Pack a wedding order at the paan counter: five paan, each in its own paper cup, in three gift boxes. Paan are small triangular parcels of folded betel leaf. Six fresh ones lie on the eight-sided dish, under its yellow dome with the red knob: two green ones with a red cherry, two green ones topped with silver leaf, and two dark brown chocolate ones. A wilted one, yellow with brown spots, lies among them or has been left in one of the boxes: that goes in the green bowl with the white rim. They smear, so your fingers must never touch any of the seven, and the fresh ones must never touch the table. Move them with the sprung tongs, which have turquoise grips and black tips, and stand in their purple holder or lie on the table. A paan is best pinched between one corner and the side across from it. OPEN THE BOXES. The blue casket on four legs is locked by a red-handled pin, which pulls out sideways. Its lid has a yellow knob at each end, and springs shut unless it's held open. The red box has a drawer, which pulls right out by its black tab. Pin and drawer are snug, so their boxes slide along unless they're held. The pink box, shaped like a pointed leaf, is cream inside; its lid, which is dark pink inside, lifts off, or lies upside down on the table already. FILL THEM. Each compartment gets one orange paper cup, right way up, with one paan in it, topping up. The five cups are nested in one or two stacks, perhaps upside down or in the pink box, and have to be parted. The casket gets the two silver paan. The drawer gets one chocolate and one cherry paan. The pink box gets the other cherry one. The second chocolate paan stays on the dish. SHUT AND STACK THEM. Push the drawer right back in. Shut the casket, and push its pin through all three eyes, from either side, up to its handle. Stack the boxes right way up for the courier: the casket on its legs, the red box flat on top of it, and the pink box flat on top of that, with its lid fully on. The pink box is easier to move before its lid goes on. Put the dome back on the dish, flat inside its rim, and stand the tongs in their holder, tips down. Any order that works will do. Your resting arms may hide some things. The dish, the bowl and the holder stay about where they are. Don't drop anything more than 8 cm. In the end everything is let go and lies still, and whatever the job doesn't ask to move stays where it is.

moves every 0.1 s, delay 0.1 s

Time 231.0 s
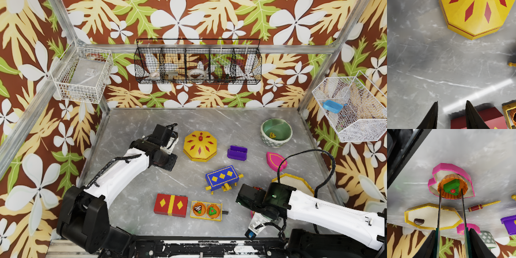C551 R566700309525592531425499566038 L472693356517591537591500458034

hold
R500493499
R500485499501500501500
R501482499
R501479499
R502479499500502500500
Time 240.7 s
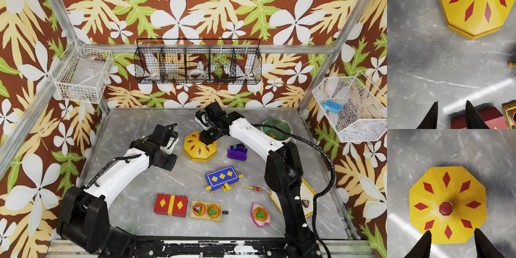C551 R511699391472589536578498563050 L472693356517591537591500458034

R498499502
hold
hold
hold
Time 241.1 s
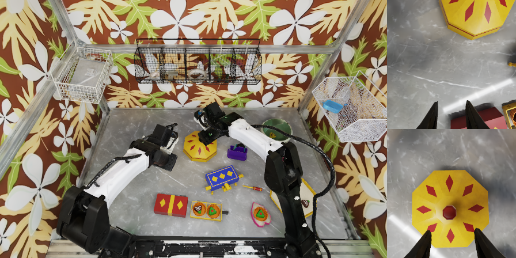C551 R510699391471588537577499563050 L472693356517591537591500458034

R495506506501500501500
R489514511502500502500
R487519513
R487520512
R488514510
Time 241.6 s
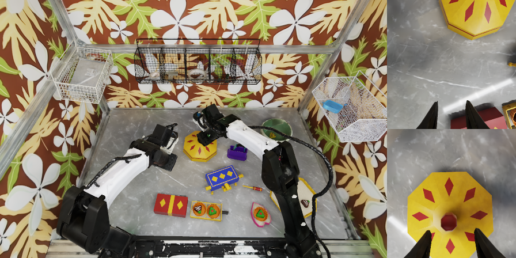C551 R508705393471588537577499563050 L472693356517591537591500458034

R489508510502500501500
R491500508
R493498506
R496498503
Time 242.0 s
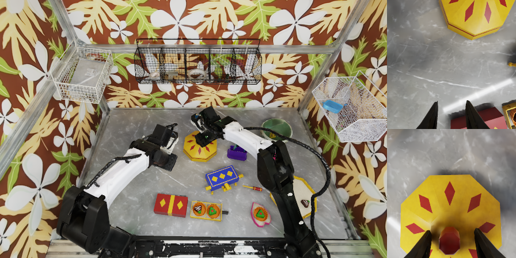C551 R506709395470588537577499564050 L472693356517591537591500458034

R497498502
R497498502
R497498502
R497498502501501500495
R499499501500501500495
R500499500500501500490
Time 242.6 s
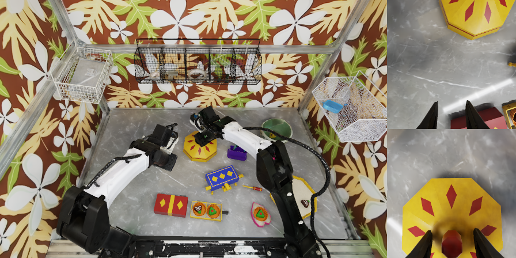C551 R505708396470587538577499564047 L472693356517591537591500458034

R502500501500501500490
R502500500500501500490
R502501500500501500490
R502500500500501500490
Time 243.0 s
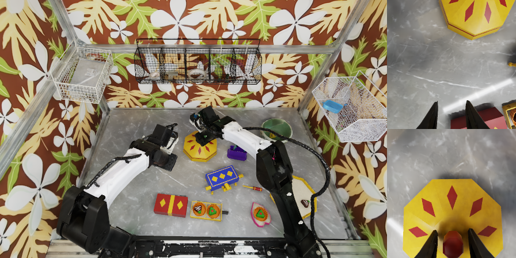C551 R505708396470587538577499564033 L472693356517591537591500458034

R501500500500500500490
R501500500500500500490
R501500500500500500490
R501501500500500500490
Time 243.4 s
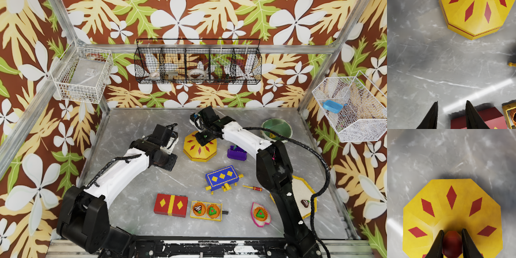C551 R505708396470587538577499564020 L472693356517591537591500458034

R501500500500500500495
R502499498499500499495
R503497496498500499495
R503492496499500499505
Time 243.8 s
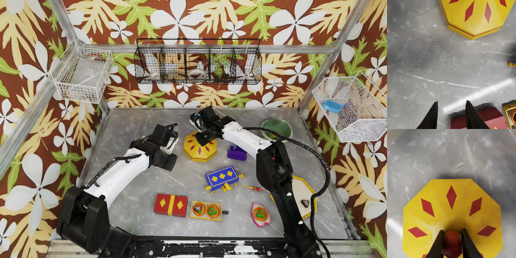C551 R505708396470587538577499564019 L472693356517591537591500458034

R503486496
R504483496
R504479495498500498500
R503474498
R501470501499501500500
R498462487501502501500
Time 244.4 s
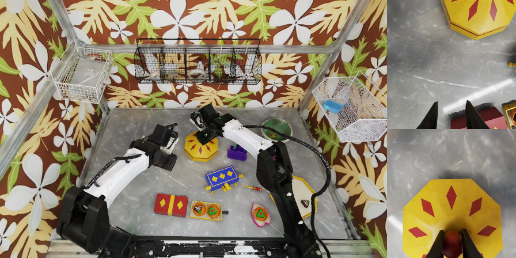C551 R506704395471588537577499563019 L472693356517591537591500458034

R497458472502504501500
R504459451501504501500
R508449439503504502500
R518447435505504504500
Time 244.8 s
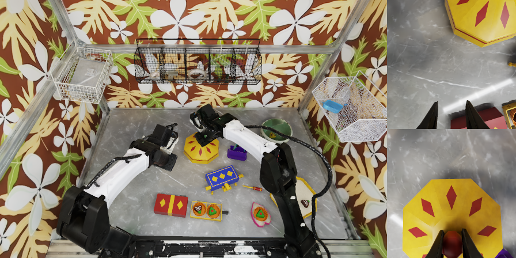C551 R506699386474590535579499562019 L472693356517591537591500458034

R526451438506506505500
R536463439505506504500
R542474438503506502500
R550482444502505501500
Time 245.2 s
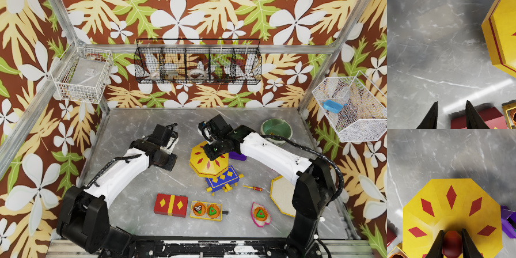C551 R516688363474589537581499559019 L472693356517591537591500458034

R556484450503504502500
R564487458503504502500
R571491462502503501500
R575494467501503501500
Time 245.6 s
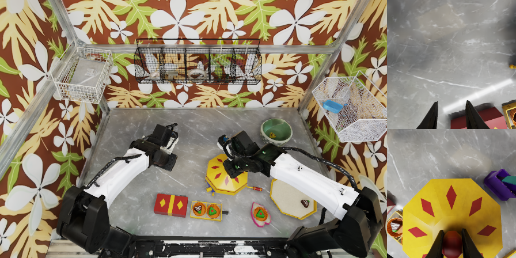C551 R534685345476588540584499555019 L472693356517591537591500458034

R574499467
R573502470498498501500
R572504473498497501500
R570505478498495501500
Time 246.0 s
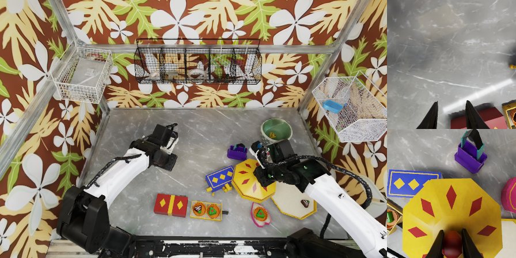C551 R562684338479587544589499545020 L472693356517591537591500458034

R566507479499493501500
R559512479500491501500
R554515478502489501500
R546521476503488501500
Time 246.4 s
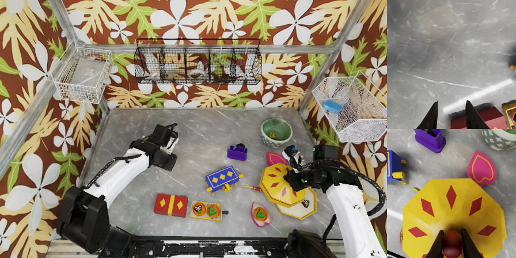C551 R590687334485588544594499535020 L472693356517591537591500458034

R542524477503488501500
R527521481502489502500
R516515486502491503500
R501506493504491502500
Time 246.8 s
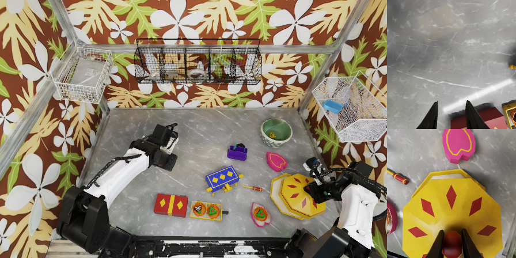C551 R608696327486589543594499534020 L472693356517591537591500458034

R493500497504492503500
R490497499504494503500
R490496500503495503500
R491496500503497504500
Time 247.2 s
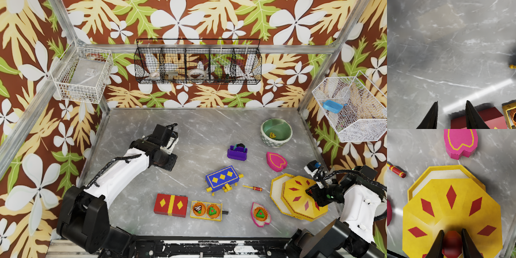C551 R609697325484589543592498539020 L472693356517591537591500458034

R491497499503497504500
R492497499502498504500
R493498498501499503500
R494499498
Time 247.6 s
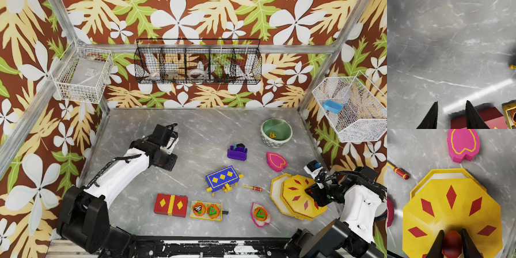C551 R608697326481588545591499541019 L472693356517591537591500458034

R497500498
R498501499
R500501499
hold
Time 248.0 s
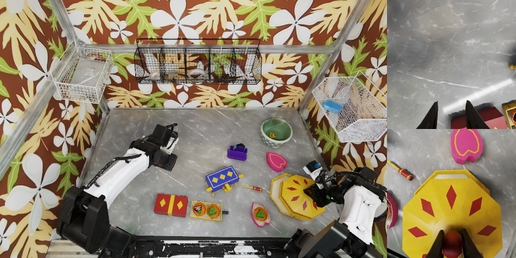C551 R607696325480587545591500541019 L472693356517591537591500458034

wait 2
R500500507
R499501513500501499500
R498501518
R499500521500501497500
R502506518500502497500
R505511515501502496500
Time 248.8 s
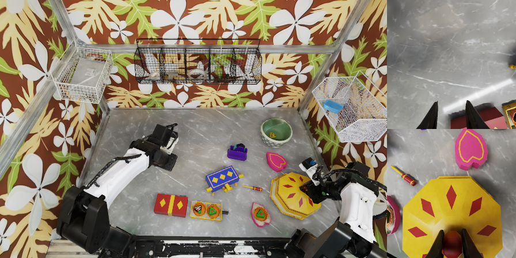C551 R604697329478587544590501543019 L472693356517591537591500458034

R507515510501503496500
R507518506500502496500
R507516505500502497500
R507514505500501496500
